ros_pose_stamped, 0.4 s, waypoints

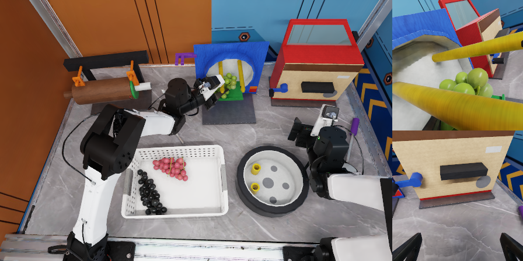R 384 -336 92, 91 -22 -34, -23 -97 -1, 99. L 523 -55 128, 55 -84 -4, -77 -49 -41, 41. Camera -5 -11 720, 50 7 -86, 3 -100 -6
right_pose: {position: {x: 0.3843, y: -0.3359, z: 0.0924}, orientation: {x: 0.813, y: -0.098, z: 0.571, w: 0.065}}
right_gripper: {position: 0.0986}
left_pose: {position: {x: 0.5227, y: -0.0546, z: 0.1285}, orientation: {x: 0.548, y: -0.467, z: 0.666, w: 0.196}}
left_gripper: {position: 0.0413}

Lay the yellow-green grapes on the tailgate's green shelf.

right_pose: {position: {x: 0.3844, y: -0.3359, z: 0.0925}, orientation: {x: 0.813, y: -0.098, z: 0.571, w: 0.065}}
left_pose: {position: {x: 0.5250, y: -0.0583, z: 0.1329}, orientation: {x: 0.548, y: -0.468, z: 0.666, w: 0.194}}
left_gripper: {position: 0.0000}
